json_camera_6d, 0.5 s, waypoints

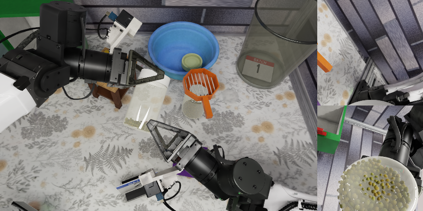R -6 42 459, -77 -64 9, -4 -9 -100, 90. L -10 -60 462, 95 13 28, 27 2 -96, 62. Camera 709, 2 -49 -87
{"right": {"position": [-0.006, 0.042, 0.459], "rotation": [-0.642, 0.765, -0.042, -0.041, -0.089, -0.995], "gripper": 0.090}, "left": {"position": [-0.010, -0.060, 0.462], "rotation": [0.130, -0.991, 0.012, 0.275, 0.024, -0.961], "gripper": 0.062}}

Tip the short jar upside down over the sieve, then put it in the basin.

{"right": {"position": [-0.034, 0.016, 0.459], "rotation": [-0.647, 0.761, -0.046, -0.024, -0.081, -0.996], "gripper": 0.090}, "left": {"position": [-0.010, -0.060, 0.462], "rotation": [0.128, -0.992, 0.011, 0.275, 0.025, -0.961], "gripper": 0.040}}
